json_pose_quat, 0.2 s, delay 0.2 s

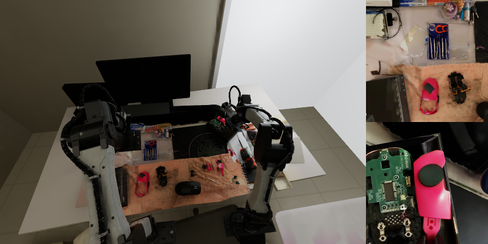R 492 -239 56, 40 23 -89, 47 -88 -2, 9. L 270 258 299, 46 1 -89, 0 -100 -1, 94. Camera -49 63 804, 62 -4 -79, -9 -100 -2
{"right": {"position": [0.492, -0.239, 0.056], "rotation": [0.064, -0.944, -0.233, -0.226], "gripper": 0.009}, "left": {"position": [0.270, 0.258, 0.299], "rotation": [0.003, -0.972, 0.000, -0.236], "gripper": 0.094}}

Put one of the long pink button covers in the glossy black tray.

{"right": {"position": [0.501, -0.236, 0.065], "rotation": [0.071, -0.938, -0.240, -0.240], "gripper": 0.000}, "left": {"position": [0.270, 0.257, 0.299]}}
